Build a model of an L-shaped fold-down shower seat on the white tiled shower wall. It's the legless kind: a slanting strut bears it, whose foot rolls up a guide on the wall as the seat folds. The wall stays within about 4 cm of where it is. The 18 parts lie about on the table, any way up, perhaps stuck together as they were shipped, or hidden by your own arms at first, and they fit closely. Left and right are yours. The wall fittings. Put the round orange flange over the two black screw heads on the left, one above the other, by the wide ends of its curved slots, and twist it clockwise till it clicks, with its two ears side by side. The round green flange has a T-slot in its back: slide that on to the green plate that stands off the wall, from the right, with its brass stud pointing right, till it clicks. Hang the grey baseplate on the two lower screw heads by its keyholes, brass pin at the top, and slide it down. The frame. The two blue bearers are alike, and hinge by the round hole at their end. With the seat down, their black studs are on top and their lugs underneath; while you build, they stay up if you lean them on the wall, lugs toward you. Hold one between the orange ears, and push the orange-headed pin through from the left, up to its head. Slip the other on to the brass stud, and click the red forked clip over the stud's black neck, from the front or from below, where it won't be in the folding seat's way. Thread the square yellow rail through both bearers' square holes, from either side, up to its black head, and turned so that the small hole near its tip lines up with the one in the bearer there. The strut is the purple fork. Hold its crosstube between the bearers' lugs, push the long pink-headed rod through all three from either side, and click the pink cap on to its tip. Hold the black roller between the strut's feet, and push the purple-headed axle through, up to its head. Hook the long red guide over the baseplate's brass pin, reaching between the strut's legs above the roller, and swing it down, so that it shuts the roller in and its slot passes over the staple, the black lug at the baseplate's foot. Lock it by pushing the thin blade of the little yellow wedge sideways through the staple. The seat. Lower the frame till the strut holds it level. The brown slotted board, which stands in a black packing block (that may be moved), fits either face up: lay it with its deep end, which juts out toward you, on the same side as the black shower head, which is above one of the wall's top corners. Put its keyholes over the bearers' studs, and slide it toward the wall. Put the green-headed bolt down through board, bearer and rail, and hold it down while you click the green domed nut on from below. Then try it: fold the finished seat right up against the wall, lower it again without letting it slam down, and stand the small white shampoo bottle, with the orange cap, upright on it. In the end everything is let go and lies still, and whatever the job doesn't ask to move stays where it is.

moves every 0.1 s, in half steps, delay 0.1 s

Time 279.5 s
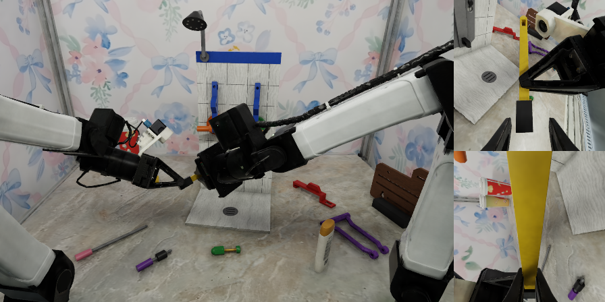C523 R484577394443550565546585474012 L475578386590540516534455418039

L509506517503494502500
L505502517503494502500
L500502516503494502500
L499502514502494501500
L499502514500494503500
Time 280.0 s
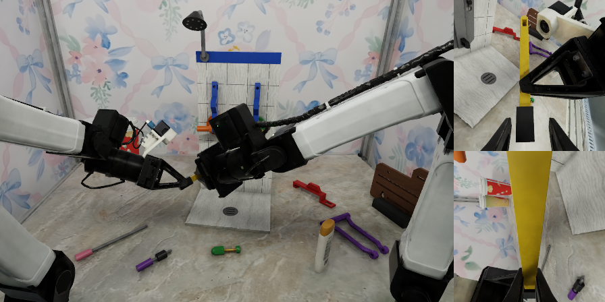C523 R484577394443550565546585474012 L477578387590540517535455418039

L499502512
L500500510
L499498507
L501498506
L500498503
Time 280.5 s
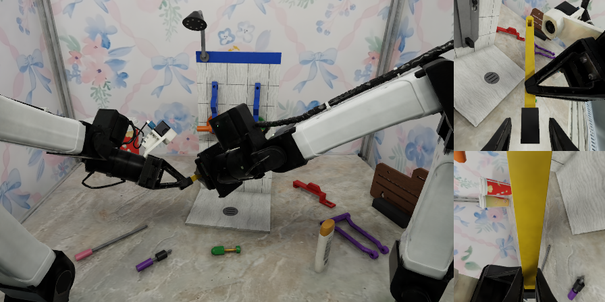C523 R484577394443550565546585474012 L476579388589542519538456419039

hold
hold
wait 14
L500498500501500498469
L500498500501500498469
L500498500501500498484
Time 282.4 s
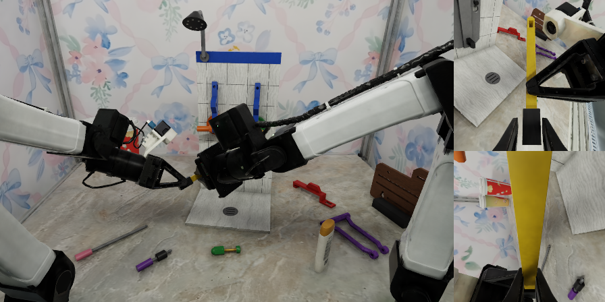C523 R484577394443550565546585474012 L477579388589541519538455419017

L499500502502500501492
L499498502503500500492
L499500502502500501492
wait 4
R500500500500500500514
R500500500500500500512
R500500500500500500510
hold
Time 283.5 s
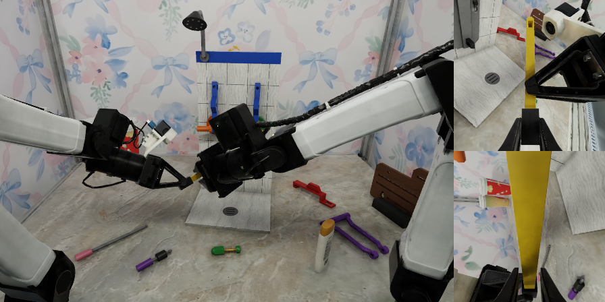C523 R484577394443550564546585474023 L477579388589541519538456418017

hold
hold
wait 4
R511490489
R519484479
R527478473
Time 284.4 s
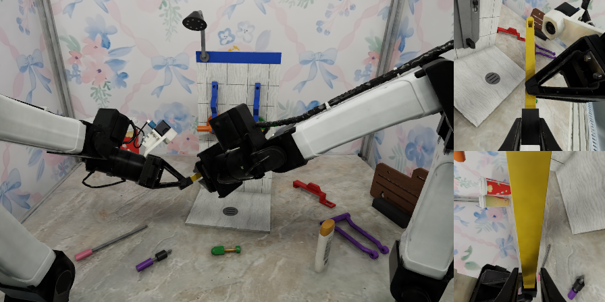C523 R484577393442551564546585474023 L476579388589542519538456418018

R526480480
R527484485
R525492487
R527494485
R527490485
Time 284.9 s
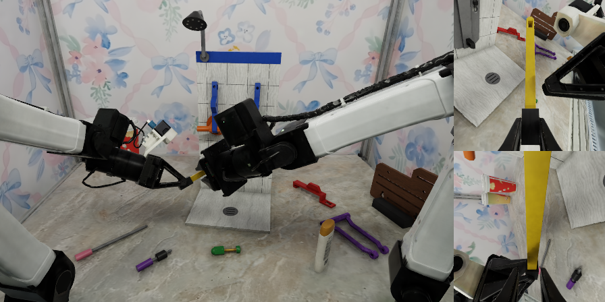C523 R486574389441550563546585475023 L476579388589542519538456418018

R525488487
R525490487
R525492487
R522496492
R518498496
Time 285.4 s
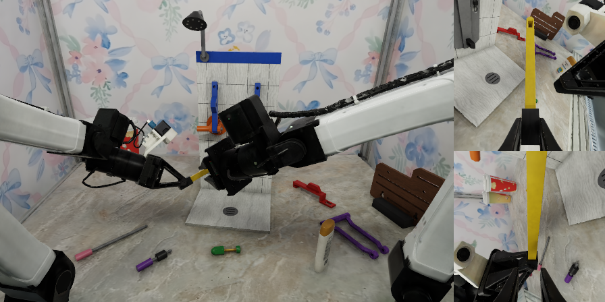C523 R488571387441550563546585475023 L476579388589542519538456418018

R516500500
R514502498
R514500498
R514500498
R511498499
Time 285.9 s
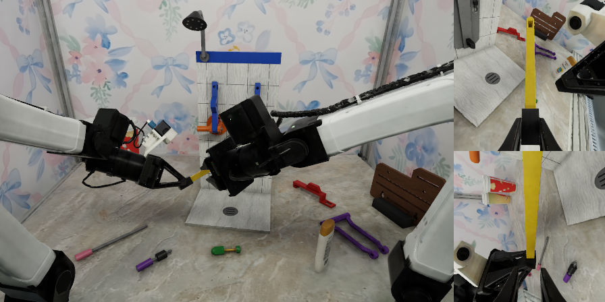C523 R489572387442551564546585474023 L476579388589542519538456418018

R507496501
hold
hold
hold
hold
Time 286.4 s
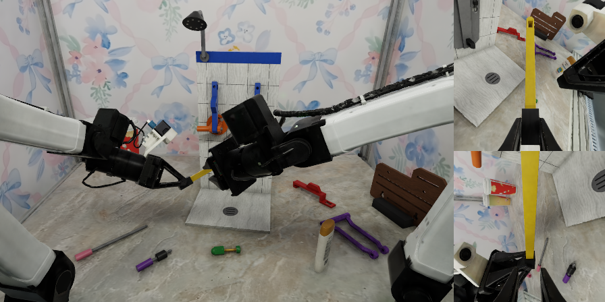C523 R490571387443550565546585474023 L476579388589542519538456418018

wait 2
R528510504497492490540 L491484521513502500490
R557520509495482481540 L482470542527504501490
R558522507493480479540 L481468544530504501490
R565526508493474474527 L475464544534508502490
R562536498491466470517 L475464541539510502490
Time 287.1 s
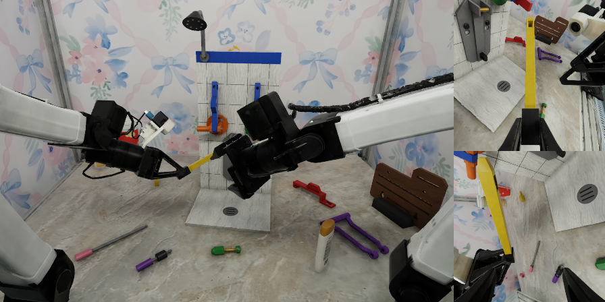C523 R499572389444555562552581475085 L474574395588540524538468413018

R551538494491468473500 L481468534532510502490
R558538494489466471500 L478468534534512502490
R560538491489460469500 L474466536538512504490
R550532488490464474500 L477472530530510503490
R559530490491464473500 L474470530535510504490
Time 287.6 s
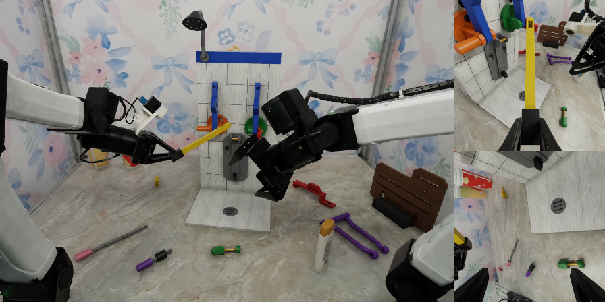C523 R513578391447568550569569478088 L468567406587537531537490407018

R560530489491460473500 L472468532536512506490
R550524491492464478500 L475474529530510503490
R556522493491464475500 L474472530532510505490
R557518492491460475500 L474472530536510506490
R545510495492464481500 L477476526530510503490
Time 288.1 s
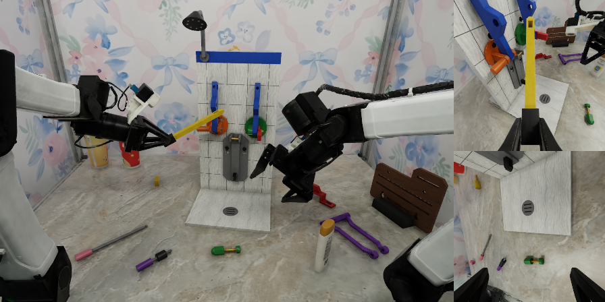C523 R526585391453580537582555487088 L463561413587535536533513407018

R553512501493464479500 L475474529533510506490
R557518499490460477500 L474472530535510507490
R547514499492466481500 L477478526531508506490
R553514501490464480500 L476478527532508508490
R558514500490462477500 L477478530534508509490
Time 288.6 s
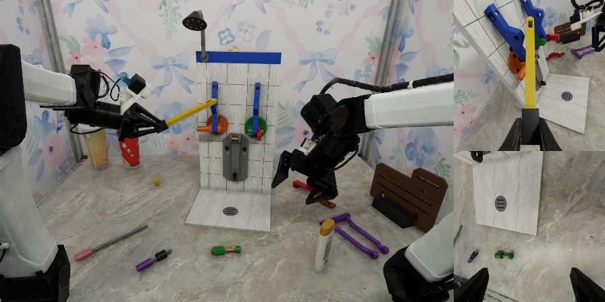C523 R539589392461588527591541497088 L458555420586532540529534411018

R548510500491466483500 L479478527531508506490
R557514502490466480500 L477476530532506508490
R563518501489462479500 L475474531535508510490
R553514504491468483500 L481478528531506509490
R562516505490468480500 L479476530535506510490
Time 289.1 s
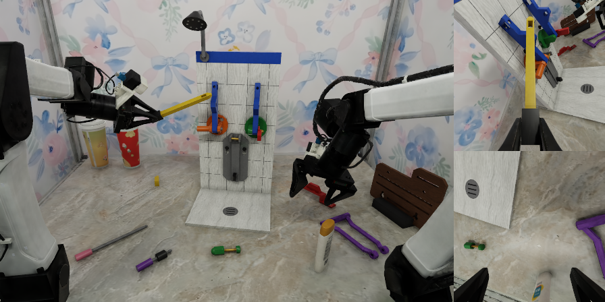C523 R552593393471595516596527510088 L453550428584529545524555420018

R567516502490464477500 L481478531537506511490
R559512506490470480500 L482480529531506509490
R566516506490470477500 L478476534534504512490
R572518506489466476500 L480476535536504513490
R562514505490472480500 L482480529530504511490
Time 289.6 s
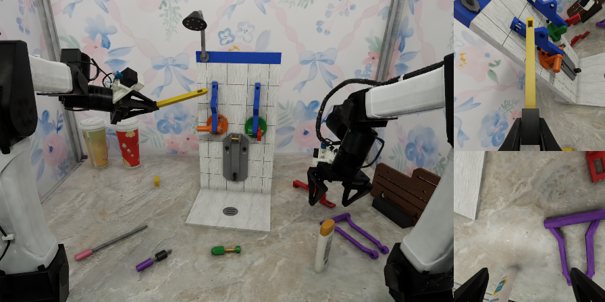C523 R564597394483598508596514525088 L449545434583526549518572433018

R568518508489470479500 L482478532533504513490
R572518506489468476500 L480478535534504514490
R562516508490474480500 L481482531531502512490
R549534506491478485500 L478480534534502514490
R533546506493482489500 L478480534536502516490
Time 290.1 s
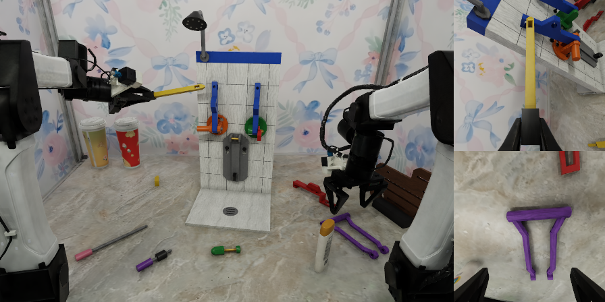C523 R577601395498600502592501538089 L447540440582522553510586449018

R523546503494486495500 L481482531530500513490
R514536498494492498500 L478482531530500513490
R506518499494496501500 L478482531530500513490
R503510500 L477482533529498515490
R501510496495498503500 L490492523521498512490
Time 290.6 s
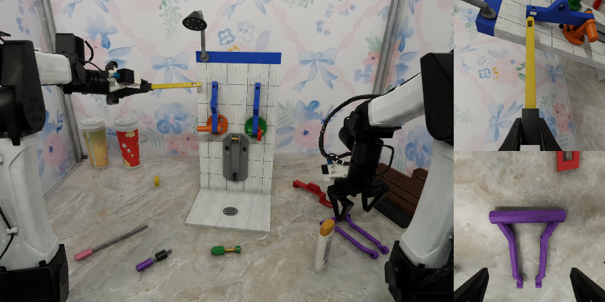C523 R580606397502600502590497543089 L444535446581518556501595468018

R499510494492500504500 L504498514512498507490
R499510494492500504500 L510504510508498503490
R499508494492500504500 L514506508
R499502494 L518506506503500502490
R497496498 L522510504
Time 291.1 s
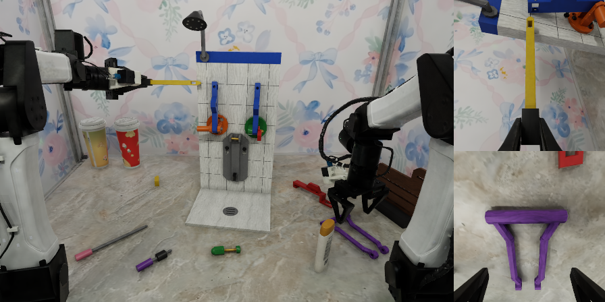C523 R580608396502600499590499543089 L444533447580516558498597476018

R496496499 L520512503502498501490
R496496502 L513510503
R498496503 L506512502
R499496504 L503510500
R499498504 L503510500
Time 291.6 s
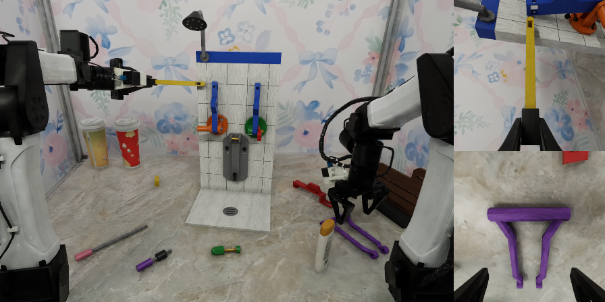C523 R580607396501600499590500544089 L447533448580516558497597478018

L501512498
L502512497
L502508497
L502500497
L502494497
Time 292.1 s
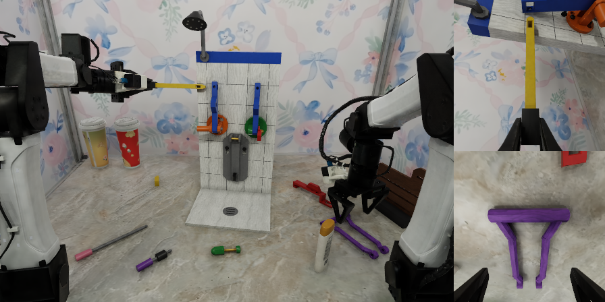C523 R580607396500600499590500544089 L447535448579517559497597476018

L502494497
L501494496
L500496497
hold
hold
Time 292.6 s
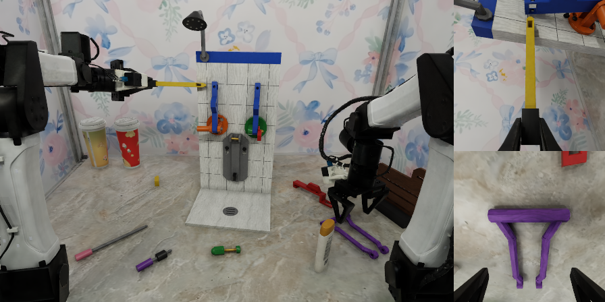C523 R580607396500600499590500544089 L447534448579516559497597477018

hold
L506504499
L511504496
L515504494
L519500492
L515496494
L508494496
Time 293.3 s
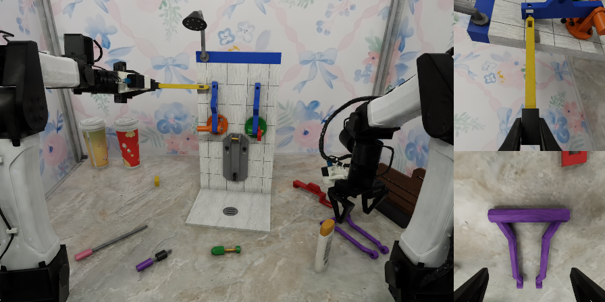C523 R580607396500600499590500544089 L450535446580517558497597475018

L502496501
hold
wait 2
L503500500
L507500501
L511500499
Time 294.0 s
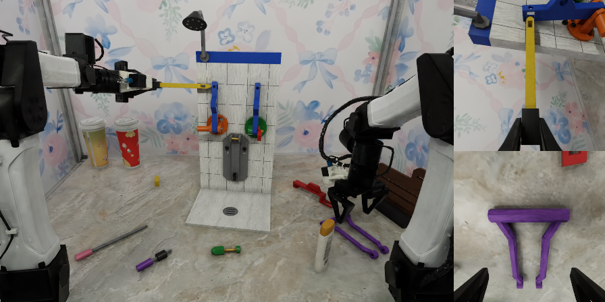C523 R580607396500600499590500544089 L450535447579517559497597476018

L514498498
L515498497
L517496498
L514498498
L514498498
